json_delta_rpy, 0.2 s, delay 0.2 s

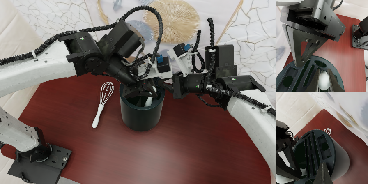R 286 -55 225, 12 85 -52, 76 -42 -50, 0. L 235 -38 243, 6 -71 -70, -98 -19 10, 14. Camera -28 -64 717, 46 13 -88, 27 -96 0

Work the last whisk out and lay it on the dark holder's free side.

{"left": {"position": {"x": -8.3, "y": 19.1, "z": 29.0}, "rotation": {"roll": -5.7, "pitch": -2.0, "yaw": 0.0}, "grip": 0.00}}
